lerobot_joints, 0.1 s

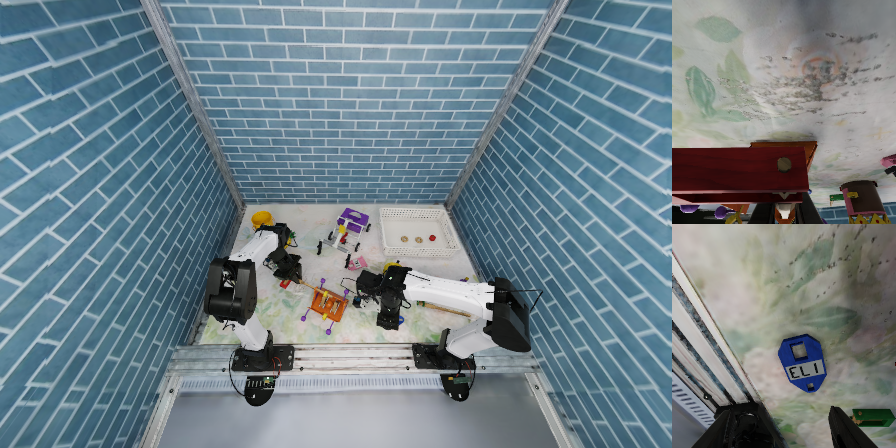R joints 60 86 60 -72 0 -13, 106 -115 88, -7 -11 -99, 96 -28 -3, 67. L joints -7 96 68 -69 23 -68, 247 208 88, -18 -37 -91, 89 -45 1, 15. Camera -138 74 864, 65 -1 -76, -1 -100 1
{"right_j1.pos": 60.4, "right_j2.pos": 85.7, "right_j3.pos": 60.3, "right_j4.pos": -71.7, "right_j5.pos": 0.3, "right_j6.pos": -13.4, "right_grip.pos": 72, "left_j1.pos": -7.1, "left_j2.pos": 96.2, "left_j3.pos": 67.5, "left_j4.pos": -69.4, "left_j5.pos": 23.0, "left_j6.pos": -68.3, "left_grip.pos": 16}

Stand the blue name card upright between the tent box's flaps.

{"right_j1.pos": 60.4, "right_j2.pos": 87.2, "right_j3.pos": 58.8, "right_j4.pos": -69.8, "right_j5.pos": 3.8, "right_j6.pos": -22.0, "right_grip.pos": 73, "left_j1.pos": -7.1, "left_j2.pos": 96.2, "left_j3.pos": 67.5, "left_j4.pos": -69.4, "left_j5.pos": 23.0, "left_j6.pos": -68.3, "left_grip.pos": 0}
